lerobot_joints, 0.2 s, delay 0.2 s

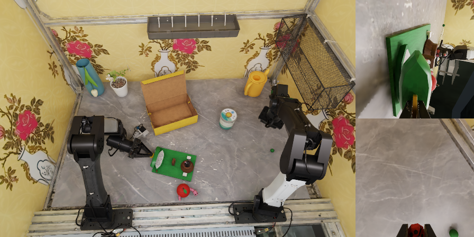R joints -14 99 73 -45 8 23, 371 -418 104, 28 -21 -94, -61 -80 0, 16. L joints -2 125 66 -66 65 38, 262 143 44, -27 -90 -34, -10 -33 94, 4. Camera -122 11 919, 55 0 -84, -3 -100 -2
{"right_j1.pos": -13.6, "right_j2.pos": 99.3, "right_j3.pos": 73.2, "right_j4.pos": -45.0, "right_j5.pos": 7.6, "right_j6.pos": 22.7, "right_grip.pos": 18, "left_j1.pos": -2.3, "left_j2.pos": 125.4, "left_j3.pos": 66.3, "left_j4.pos": -66.0, "left_j5.pos": 65.3, "left_j6.pos": 37.9, "left_grip.pos": 4}

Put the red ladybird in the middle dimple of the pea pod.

{"right_j1.pos": -5.0, "right_j2.pos": 89.3, "right_j3.pos": 68.6, "right_j4.pos": -49.4, "right_j5.pos": 5.8, "right_j6.pos": 19.3, "right_grip.pos": 12, "left_j1.pos": -2.3, "left_j2.pos": 125.4, "left_j3.pos": 66.3, "left_j4.pos": -66.0, "left_j5.pos": 65.3, "left_j6.pos": 37.9, "left_grip.pos": 0}
